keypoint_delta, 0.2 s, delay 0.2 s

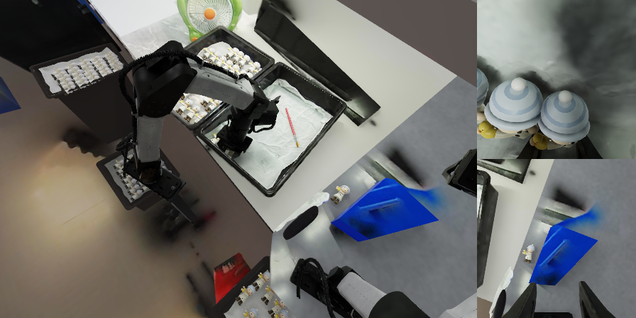R 424 401 154, 24 89 40, 85 1 -53, 43. L -33 682 341, -29 92 -28, 87 13 -47, 33. Camera 715, 0 90 43, 100 0 0

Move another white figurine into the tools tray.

R500500500504500498496500503 L501499499502500505510503501
